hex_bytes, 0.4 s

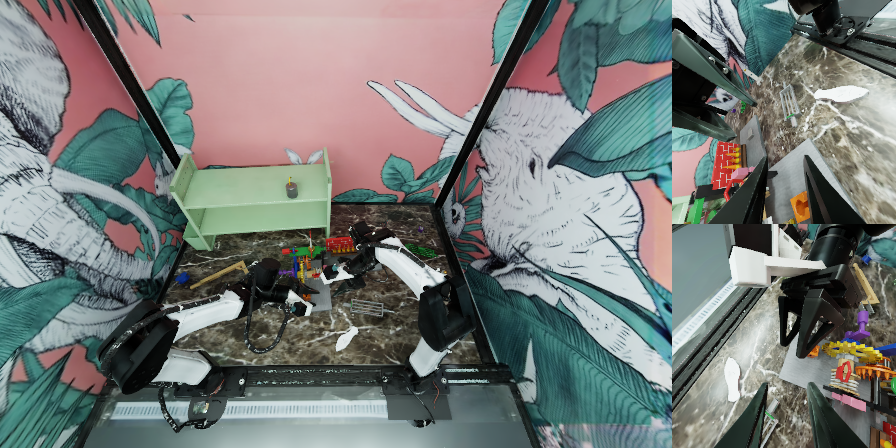R 9 729 337, -66 69 -29, -44 -5 89, 38. L -55 773 321, 89 45 7, -27 63 -73, 35. Camera 891, 2 77 63, 100 -2 0

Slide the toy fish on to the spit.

84D61D82E8A950F6979588008008008008008009F4
